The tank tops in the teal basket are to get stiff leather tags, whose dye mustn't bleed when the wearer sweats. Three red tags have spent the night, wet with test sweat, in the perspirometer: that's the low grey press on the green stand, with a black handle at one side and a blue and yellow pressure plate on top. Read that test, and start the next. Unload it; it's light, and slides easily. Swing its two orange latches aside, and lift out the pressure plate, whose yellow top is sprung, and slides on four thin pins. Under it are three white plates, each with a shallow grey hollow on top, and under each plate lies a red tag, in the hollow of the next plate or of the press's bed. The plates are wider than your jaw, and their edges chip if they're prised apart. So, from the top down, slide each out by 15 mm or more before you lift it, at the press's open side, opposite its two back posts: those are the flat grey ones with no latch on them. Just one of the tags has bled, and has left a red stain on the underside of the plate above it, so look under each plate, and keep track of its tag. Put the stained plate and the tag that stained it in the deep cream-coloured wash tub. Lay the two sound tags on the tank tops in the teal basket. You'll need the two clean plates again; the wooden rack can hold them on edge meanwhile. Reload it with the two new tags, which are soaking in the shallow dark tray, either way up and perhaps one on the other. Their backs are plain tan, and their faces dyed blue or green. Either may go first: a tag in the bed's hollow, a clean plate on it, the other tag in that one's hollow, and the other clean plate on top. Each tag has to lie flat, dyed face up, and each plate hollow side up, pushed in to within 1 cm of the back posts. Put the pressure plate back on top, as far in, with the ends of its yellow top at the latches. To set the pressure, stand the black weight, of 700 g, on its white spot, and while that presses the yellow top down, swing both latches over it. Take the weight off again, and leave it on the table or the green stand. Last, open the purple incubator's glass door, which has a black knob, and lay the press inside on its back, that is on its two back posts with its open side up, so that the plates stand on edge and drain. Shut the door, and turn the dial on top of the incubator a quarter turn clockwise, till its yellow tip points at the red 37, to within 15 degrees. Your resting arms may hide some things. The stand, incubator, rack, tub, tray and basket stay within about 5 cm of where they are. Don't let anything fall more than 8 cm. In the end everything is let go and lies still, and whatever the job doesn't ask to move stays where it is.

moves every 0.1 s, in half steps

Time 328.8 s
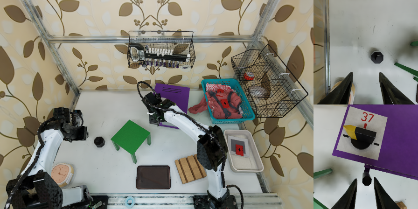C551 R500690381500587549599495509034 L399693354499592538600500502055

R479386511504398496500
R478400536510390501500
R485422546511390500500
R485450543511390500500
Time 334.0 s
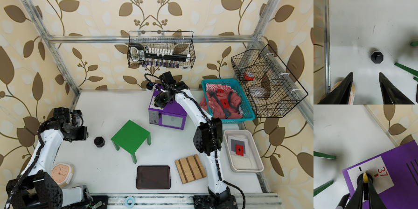C551 R496685402459583538562495579009 L399693354499592538600500502055

R518494513492600515500
R524488506492600515500
R526490502492600515500
R528492496492598515500
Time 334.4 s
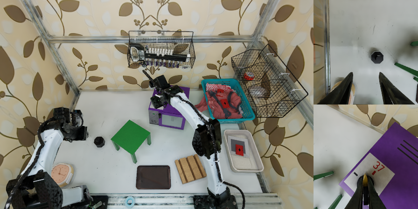C551 R496686403476583550590499544009 L399693354499592538600500502055

R529492492494598516500
R528494487494598516500
R524494489492590515500
R521494489493582513500
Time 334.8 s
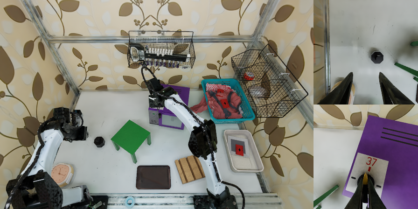C551 R497686403494583556600504504009 L399693354499592538600500502055

R515494489495560512500
R508492491498540511500
R504492493498522509500
R500490494498510509500
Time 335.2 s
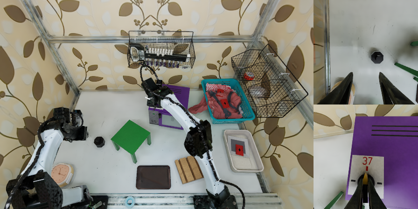C551 R498686403502582557599507486010 L399693354499592538600500502055

R500490494497506506523
R500490494497506506523
R500490494497504506512
R504490496497504506500
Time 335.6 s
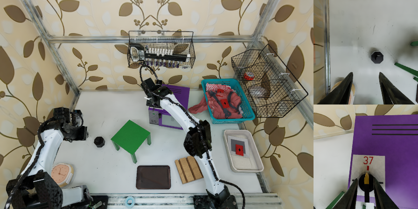C551 R497686403502582557599508485032 L399693354499592538600500502055

R504490496497504506500
R504488496497504506500
R506476497503502503500
R506464503508498500500
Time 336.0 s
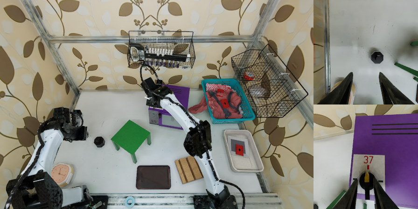C551 R497685403501583556598509484032 L399693354499592538600500502055

R509440487515496498506
R514412470521496498506
R522400444520496499513
R524392430518498501510
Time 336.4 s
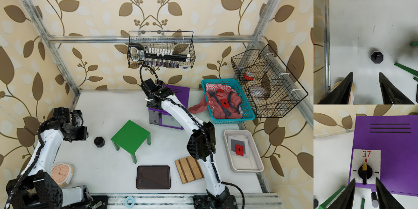C551 R498680396501582558599508487044 L399693354499592538600500502055

R523408442516500501508
R520436461513500501500
R519468479507502498500
R518484489
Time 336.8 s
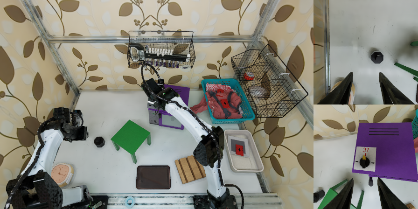C551 R499672390499579561599510489049 L399693354499592538600500502055

R514482497506502497500
R514480497507502498500
R514480497507502498500
R514480497507502498500
R510474498507502501500
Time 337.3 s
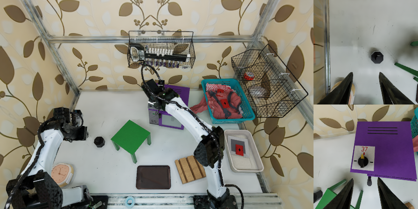C551 R500672390500580561599509488049 L399693354499592538600500502055

R506474500507502501500
R504482501
R500494503
hold
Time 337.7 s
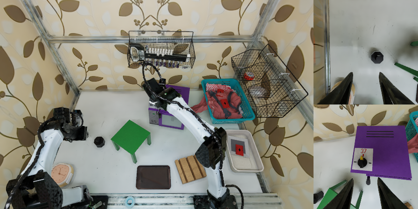C551 R501670390501578563599509487049 L399693354499592538600500502055

hold
hold
hold
hold
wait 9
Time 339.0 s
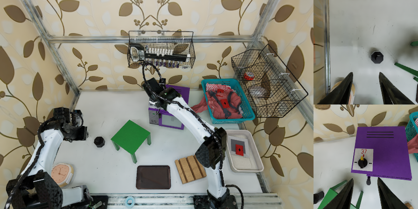C551 R501669390500578563599510487049 L399693354499592538600500502055

done
